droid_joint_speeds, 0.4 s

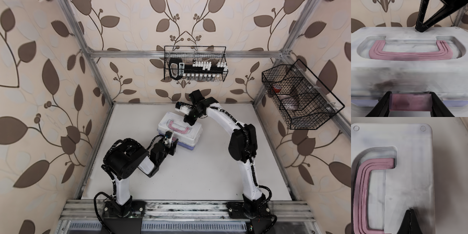R joints 28 130 121 -55 -16 -32, 458 -6 144, 25 45 -86, 89 -46 1, 0. L joints -37 109 26 68 -9 -1, 358 69 90, 86 -45 -25, -47 -88 0, 49. Camera -127 45 885, 64 1 -77, 1 -100 -1

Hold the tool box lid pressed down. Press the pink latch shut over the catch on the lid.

[0.00, -0.01, -0.02, 0.01, 0.00, 0.01, 1.00, 0.00, -0.37, 0.05, -0.68, 0.01, -0.04, 0.59]
